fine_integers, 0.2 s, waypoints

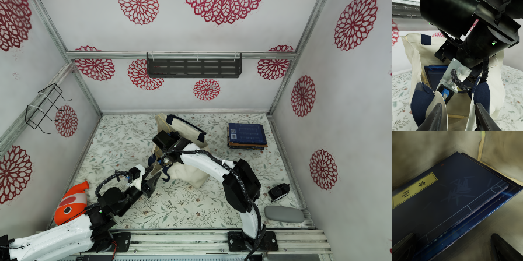R 375 -9 167, 72 -11 -69, 62 55 56, 90. L 217 98 208, 81 -59 -3, -59 -81 0, 42. Camera -127 -68 881, 64 -1 -77, -1 -100 0
37532,-862,16720,11597,20504,3551,8997,21699,9764,20838,18892,-6087,18365,4150

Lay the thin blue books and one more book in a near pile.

37241,-1303,15523,12681,19491,2302,8969,21797,9873,19974,19255,-6227,18245,0
